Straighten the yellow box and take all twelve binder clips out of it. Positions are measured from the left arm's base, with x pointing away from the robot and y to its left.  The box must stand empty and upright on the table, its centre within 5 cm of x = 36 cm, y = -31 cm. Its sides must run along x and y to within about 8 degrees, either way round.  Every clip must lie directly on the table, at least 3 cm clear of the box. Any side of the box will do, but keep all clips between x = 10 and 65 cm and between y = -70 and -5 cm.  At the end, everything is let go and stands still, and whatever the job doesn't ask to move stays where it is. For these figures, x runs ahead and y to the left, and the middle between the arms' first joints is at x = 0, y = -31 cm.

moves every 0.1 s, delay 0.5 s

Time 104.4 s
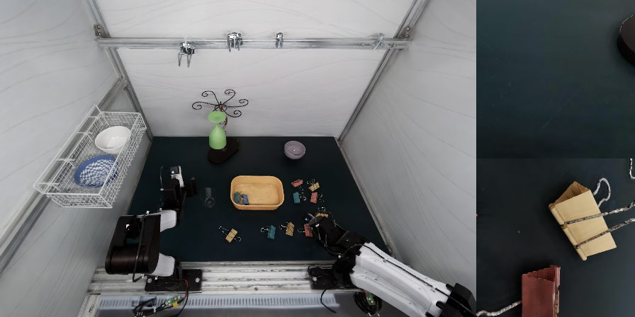C550 R594712330530574560555435553016 L437697382494542590599493510088

R476445492497503508505
R467439507493510516505
R453464524486515523500
R434490534481514531500
R419508537478512537500
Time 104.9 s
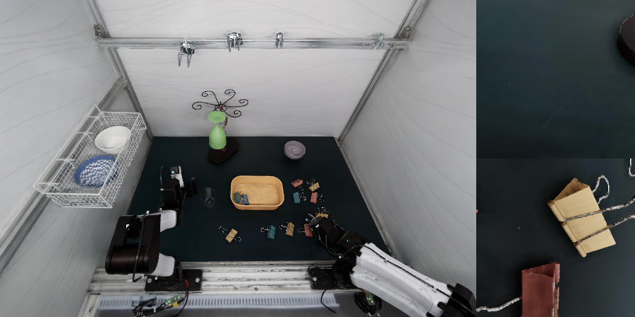C550 R595711330531574559555435553016 L437697382494542590599493510088

R408509539479513542500
R402502541480514544500
R400498541480515545500
R401500540477516543500
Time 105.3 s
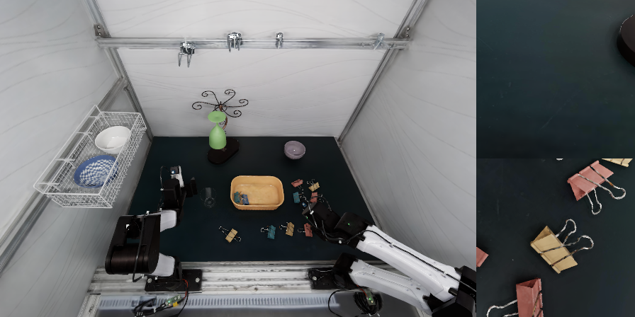C550 R582692334523580555567446551020 L437697382494542590599493510088

R403501537474516541500
R404500536472516539500
R406498534471516538500
R421497526473513532500
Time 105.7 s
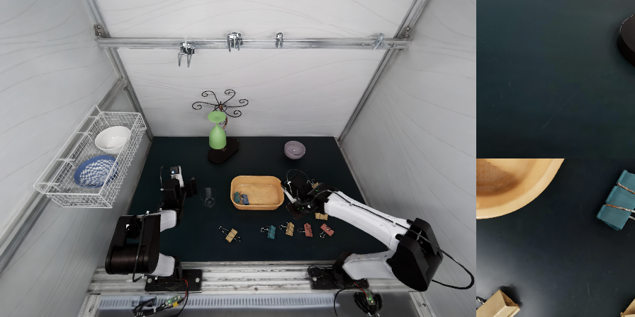C550 R558697348501594533586482547020 L437697382494542590599493510088

R436496518476510527500
R460494506482506518500
R477494498488503512500
R488494495492501508500
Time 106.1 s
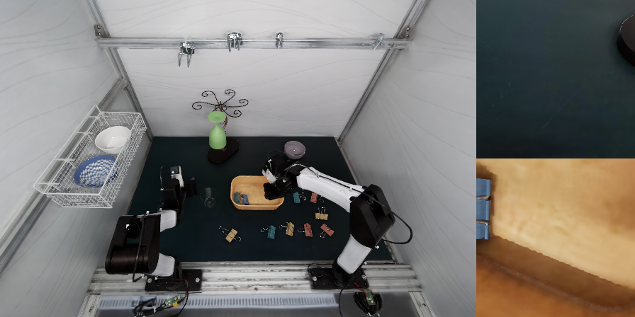C550 R530699363472595515593522531020 L437697382494542590599493510088

R492496495494500506500
R493497497495499505500
R494497497496499504500
R495498498497499503500
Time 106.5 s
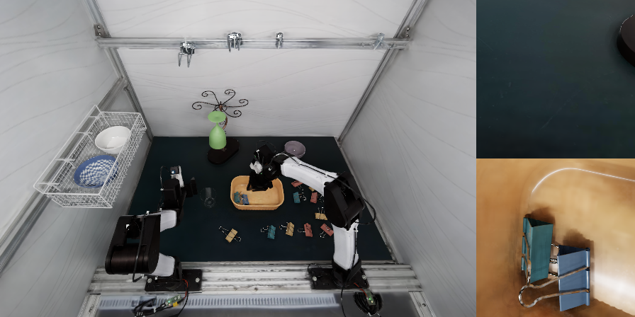C550 R514700371453588503588546514020 L437697382494542590599493510088

R496499499498499502500
R498501499
R500502499
hold
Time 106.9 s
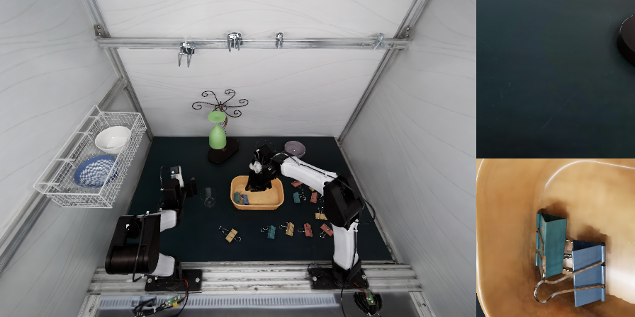C550 R512699370450587500586550511020 L437697382494542590599493510088

hold
hold
R497505506498503499506
R493509512496507499506
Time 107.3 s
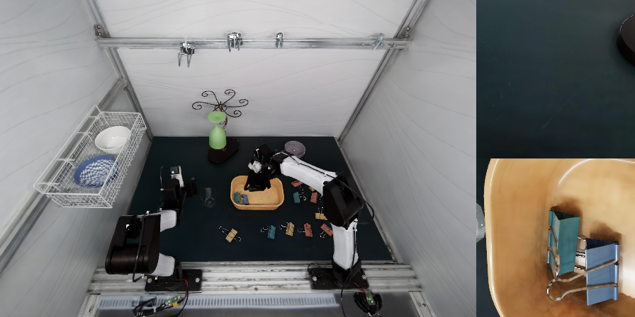C550 R511698370447585498585552511020 L437697382494542590599493510088

R486518512496507499500
R483525509496506499500
R482526504498504500500
R480524504
R482516501503501501500
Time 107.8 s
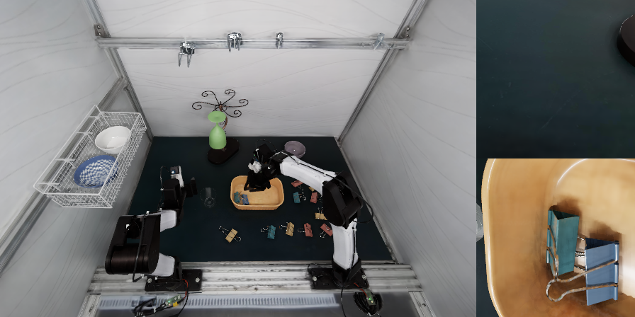C550 R510699371448585498585552509024 L437697382494542590599493510088

R487511500503500501500
R493507500503500500500
R497507499
R499508498501501499495
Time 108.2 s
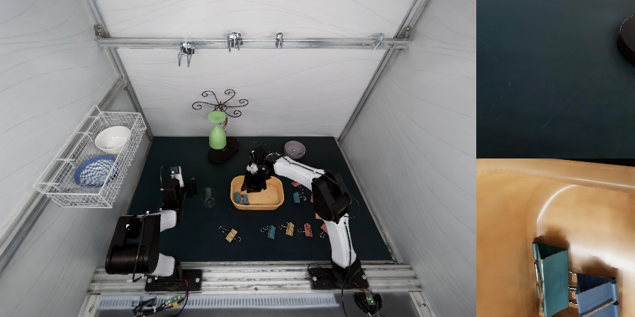C550 R508706373449586496586551501026 L437697382494542590599493510088

R499509497501500498495
R500509496501500498495
R500508497501500498495
R500507497501500498495
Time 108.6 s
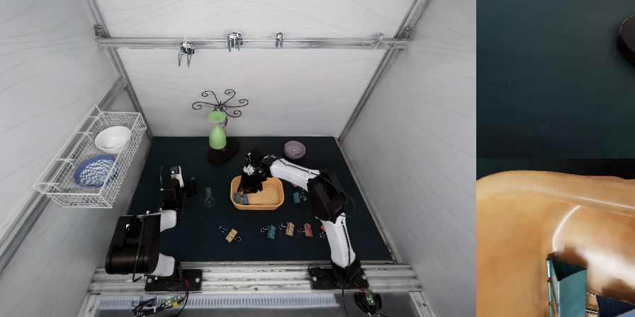C550 R504709374447585497585553502026 L437697382494542590599493510088

R499504499501500499495
R500502501501500500495
R500501501500500500495
R501501500500500500495
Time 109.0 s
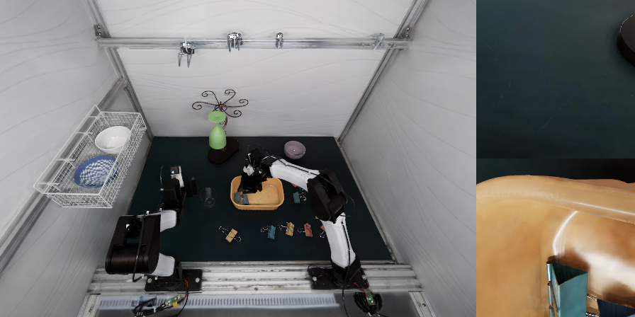C550 R503710374447585497585553501020 L437697382494542590599493510088

R501500500500500500495
R501500500500500500495
R501500500500500500495
hold
